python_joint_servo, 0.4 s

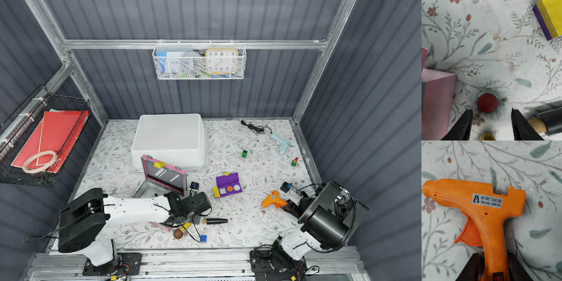R joints -47 91 40 -46 -30 -97, 201 -391 15, 32 43 -85, 76 -65 -4, 30. L joints -67 97 55 -34 -18 -49, 175 18 35, 37 -10 -92, -26 -97 0, 43. Camera -133 -60 867, 64 0 -77, -2 -100 -1
right.servo_j([-0.824, 1.583, 0.699, -0.801, -0.530, -1.701])
right.gripper.move(0.030)
left.servo_j([-1.166, 1.700, 0.962, -0.594, -0.310, -0.862])
left.gripper.move(0.043)

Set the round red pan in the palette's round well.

right.gripper.move(0.000)
left.servo_j([-1.152, 1.738, 0.926, -0.531, -0.310, -0.862])
left.gripper.move(0.044)
